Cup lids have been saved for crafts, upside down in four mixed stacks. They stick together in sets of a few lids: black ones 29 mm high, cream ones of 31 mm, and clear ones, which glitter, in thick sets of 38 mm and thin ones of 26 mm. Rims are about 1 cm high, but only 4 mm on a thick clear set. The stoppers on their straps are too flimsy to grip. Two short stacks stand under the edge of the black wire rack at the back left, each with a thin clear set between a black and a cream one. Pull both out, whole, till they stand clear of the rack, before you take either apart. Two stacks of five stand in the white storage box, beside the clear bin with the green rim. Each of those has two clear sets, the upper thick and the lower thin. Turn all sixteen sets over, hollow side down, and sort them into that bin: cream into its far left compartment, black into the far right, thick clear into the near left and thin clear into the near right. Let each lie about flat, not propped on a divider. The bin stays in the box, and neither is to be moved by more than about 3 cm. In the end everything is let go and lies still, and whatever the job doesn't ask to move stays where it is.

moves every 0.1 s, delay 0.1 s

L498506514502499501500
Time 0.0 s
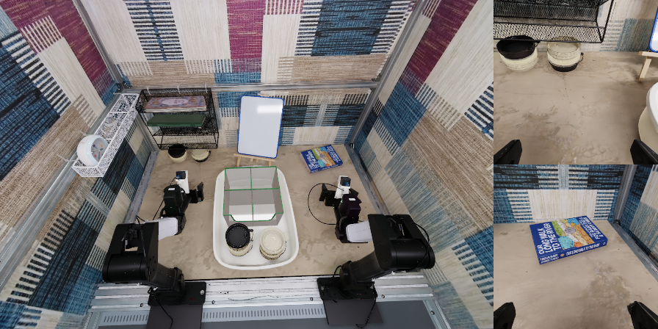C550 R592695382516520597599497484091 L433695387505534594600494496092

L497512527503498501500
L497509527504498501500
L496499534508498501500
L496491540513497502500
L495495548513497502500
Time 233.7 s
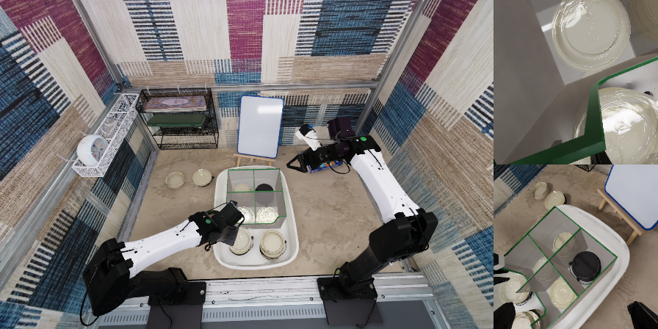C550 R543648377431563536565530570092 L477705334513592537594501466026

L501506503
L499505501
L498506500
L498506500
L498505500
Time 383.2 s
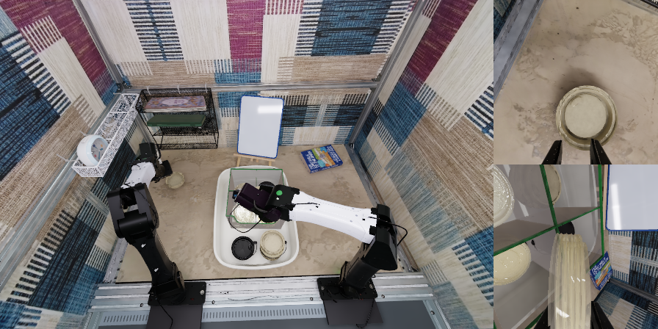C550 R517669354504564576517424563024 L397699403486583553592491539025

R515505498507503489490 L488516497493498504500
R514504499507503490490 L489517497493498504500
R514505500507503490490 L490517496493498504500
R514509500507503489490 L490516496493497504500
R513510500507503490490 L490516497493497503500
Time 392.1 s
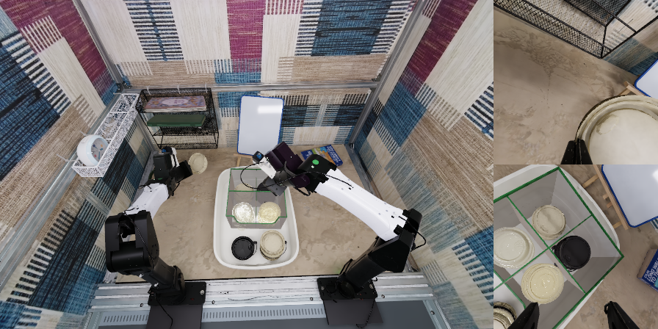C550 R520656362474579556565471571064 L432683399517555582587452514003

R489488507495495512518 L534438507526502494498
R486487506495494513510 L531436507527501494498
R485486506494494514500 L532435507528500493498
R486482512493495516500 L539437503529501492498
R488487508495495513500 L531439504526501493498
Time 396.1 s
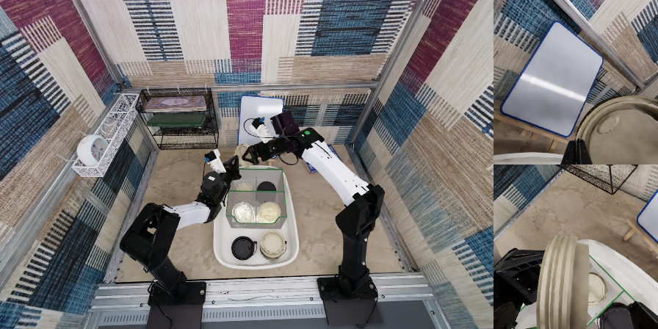C550 R503649388432563537565531569091 L487663397536492593570436468003

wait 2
R501502500
R501502499
R502502499
R502502499
R501501499
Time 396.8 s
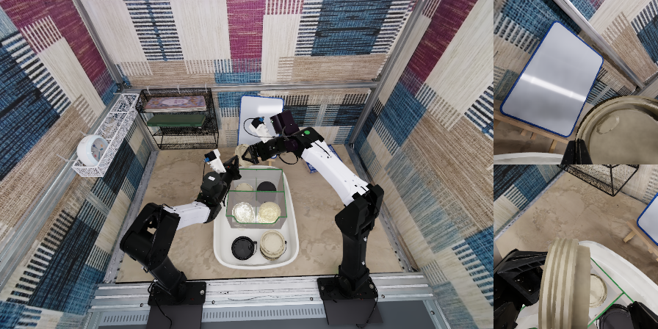C550 R503648388432563537565530570091 L487663397536492593570436468003

R501501500
hold
hold
hold
R500500500500500500460
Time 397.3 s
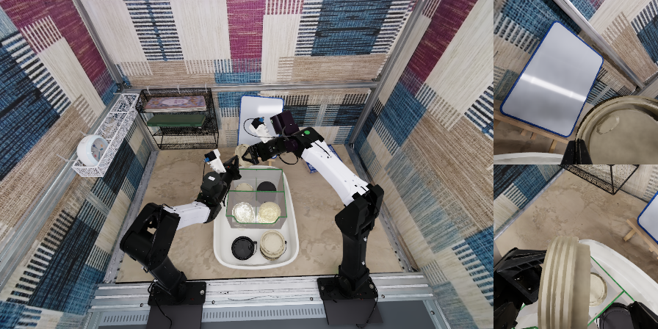C550 R503649388432564536565530570091 L487663397536492593570436468003

R500500500500501500460
R500500500500501500460
R500500500500501500462
R500500501500501500471
R502500502501501500485
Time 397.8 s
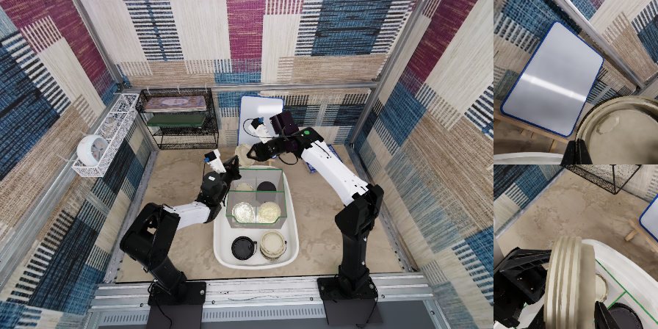C550 R503649387432564536565530570030 L487663397535492593570436468003

R501500501501501500485
R500500500500500500486
L500500500500500500519
L500500500500500500519
L500500500500500500514
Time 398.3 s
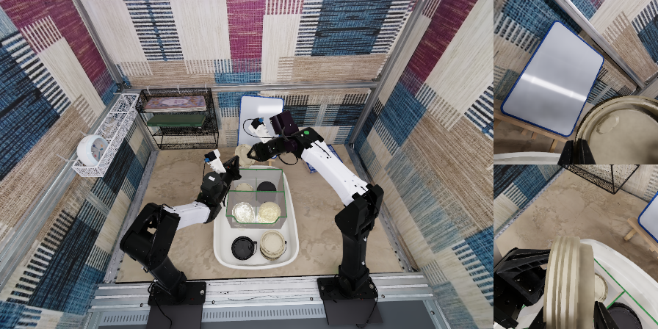C550 R503649388432564536565530570029 L487663397535493593570436468020

hold
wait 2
R501500501 L496499493
R503501503 L492498486
R506502506 L485494475
R508504510 L480486469502500499500
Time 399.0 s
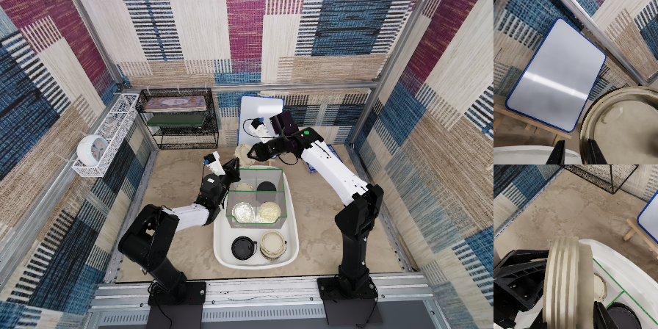C550 R503649388432564536566530569029 L485665394535494593570436469020

R507504508 L471480476504497498500
R503504505 L464480487504493498500
R499503502 L459484497504491499500
R498503501 L470492499502494500500
R500503501504497496490 L470492495502495501500
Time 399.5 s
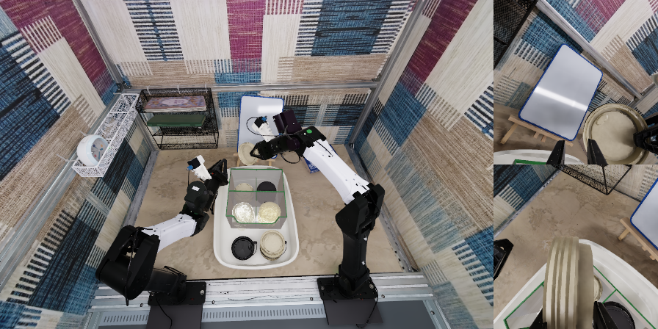C550 R506649390433564537566530569029 L472657387528487595571436470020

R502504502507496491490 L469489491502497502500
R504504502509496488490 L469487489503497503500
R504505500512497484490 L479492485501505509500
R502507496514496480490 L491502481497513515500
R498508493516496477490 L501514478494518520500
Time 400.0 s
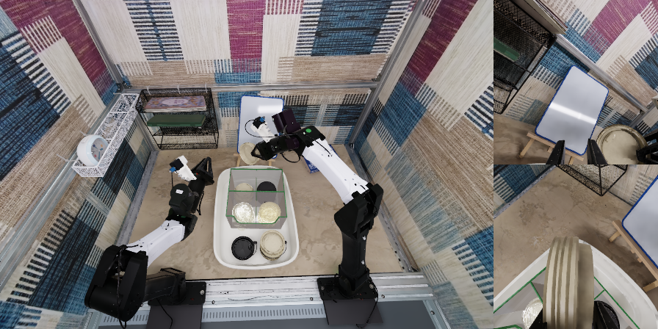C550 R506650391437567540566517573029 L459651383523482596574439471020

R498507493517496475490 L509520475492521522500
R499507495518497474490 L516527475490523523500
R500506496518498474490 L517531474489524524500
R501509497517498473490 L518532474489523524537
R501510497516499473490 L518530472490523524537
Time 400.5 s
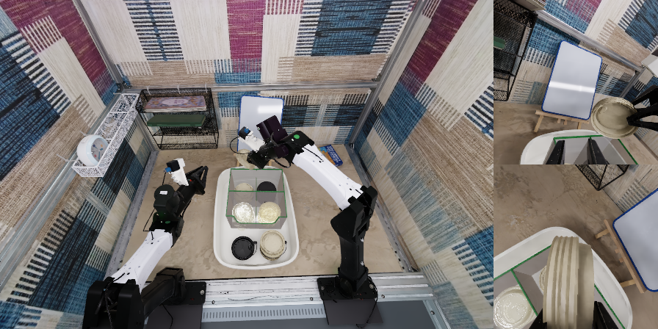C550 R502654386452573549559485579029 L458654375545497589579455459029

R501512498515499472490 L519528471491523523521
R500512497515499471490 L518525471492523522500
R500511497515499471490 L518527469492523522500
R501511497515499470490 L518529467492523521500
R503511497514499470490 L519531464492523521500
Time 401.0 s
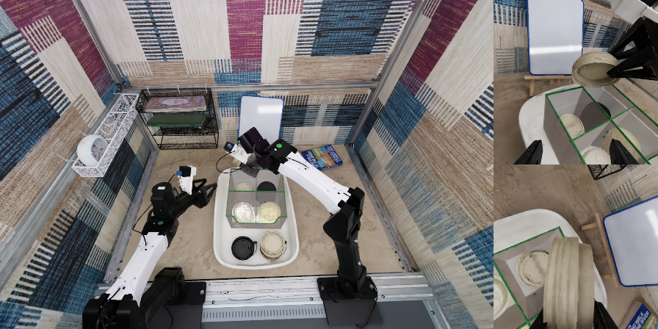C550 R498660382473575561543453577029 L464665365564523573576472441057

R503511497514499470490 L520531461492523520500
R504513497513499470490 L521530459493524519500
R504513497513499471490 L522529458493524518500
R506508500510500477490 L516520468495518514500
R507511501511500478490 L515519468496518513500
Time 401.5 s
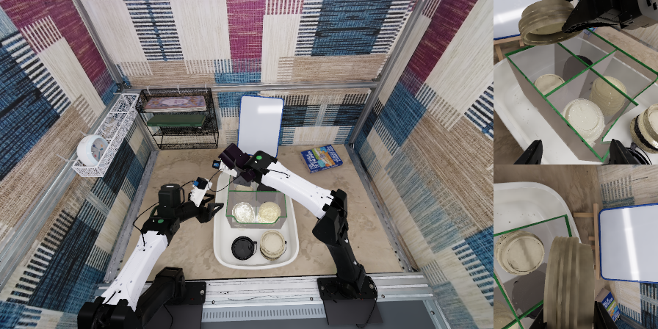C550 R495666379491572569522434572029 L470676354572543554566482427057

R507514501511500478490 L514520467496518514500
R506513500510500481490 L511516473497514512500
R504509501508500486490 L511518472496515513500
R504503503506501492490 L512520471496515514500
R505500504505502495490 L510516476496513512500
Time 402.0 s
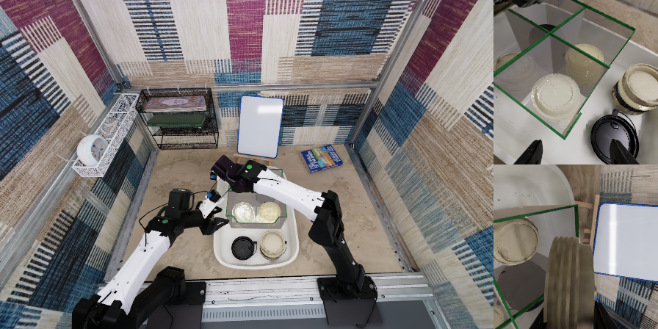C550 R496671379502567575507425566029 L477685342574558534550487414057

R505500503504502496490 L510519475496513513500
R505500502503502496490 L510522474496514515500
R504500501502501496490 L509518478497512513500
R502500500 L509521477495512514500
L509523479495512515500
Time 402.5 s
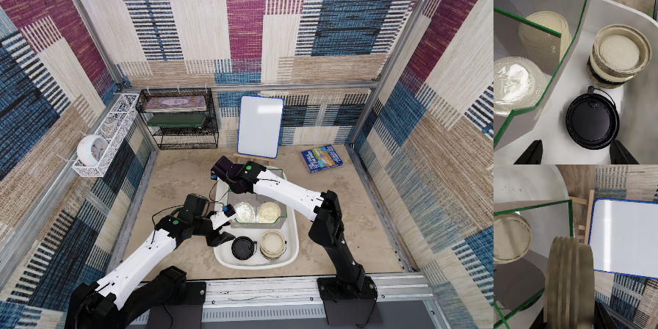C550 R497671380505564577505423564029 L482693332569570519535490407057

R500502499 L509521481495511513500
R500502499 L507521487497508514500
R500502499 L505519494499504514500
L505518498500503515500
L504513501500501512500
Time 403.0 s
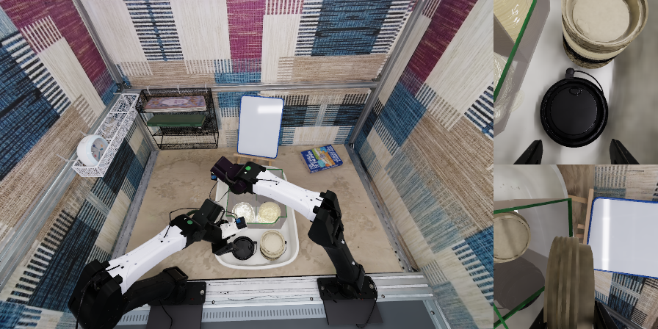C550 R497671380505563577505423563029 L486703325556582505524490403057

L504506509502498508500
L504501512504495504500
L506499513504495503500
L506498513504495502500
L506499513503495502500
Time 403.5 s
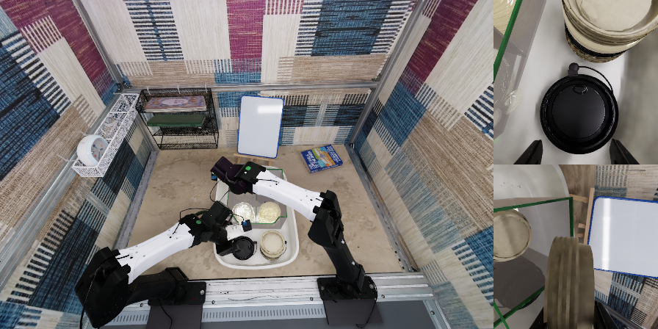C550 R497671380506564577504423564029 L487705327550586509526495404057

L506498513503495502500
L507497512503496501500
L506496509502497501500
L504496506
L504495504
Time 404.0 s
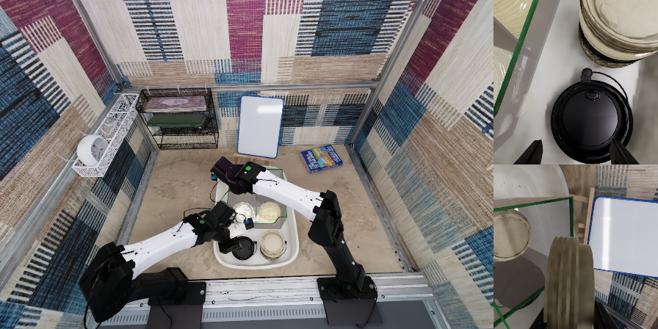C550 R497671380506564577504423564029 L488706330548587514530500404057

L503495503
L503496503
L503496502
L502497501
hold
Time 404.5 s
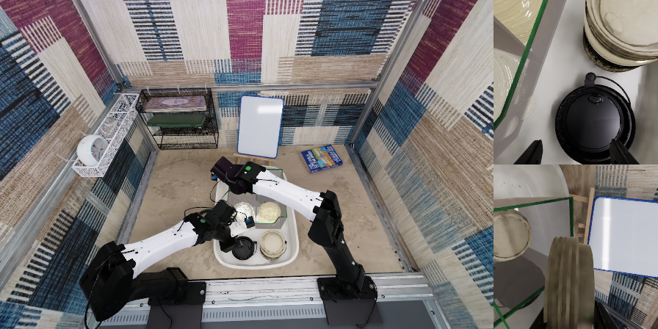C550 R497671380506564577504423564029 L489705331548586515530500405058

hold
L498502498
L499501498
L499501499
hold
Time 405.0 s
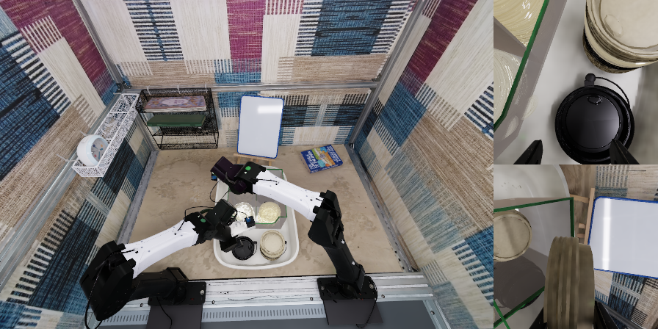C550 R497671380505564577504423564029 L489705331548587515531499405058

hold
hold
R499510503497500501490 L501507501
R498520506493500501490 L503513503
R498532509489500501490 L504520504
R498537511488500501490 L504524503
